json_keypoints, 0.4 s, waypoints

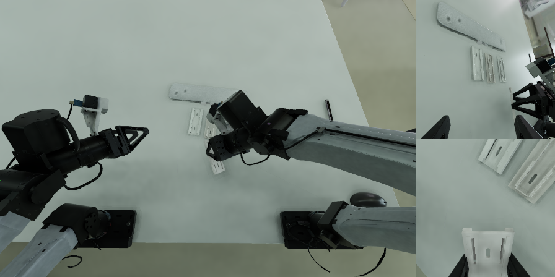R 207 -18 68, 4 50 -86, 41 -80 -44, 40. L 229 187 149, 58 -64 -51, -18 -71 68, 65. Camera 53 -2 564, 36 1 -93, 1 -100 0
{"right": {"points": [201.7, -78.2, 171.5, 194.7, 6.0, 81.2, 219.3, -41.4, 54.7]}, "left": {"points": [159.8, 263.0, 211.0, 221.0, 156.2, 178.4, 236.6, 216.9, 120.6]}}

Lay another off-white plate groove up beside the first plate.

{"right": {"points": [229.8, -112.6, 184.2, 238.1, 7.1, 160.3, 250.5, -11.9, 117.9]}, "left": {"points": [202.4, 219.1, 190.8, 229.7, 95.9, 208.8, 257.3, 120.7, 131.1]}}
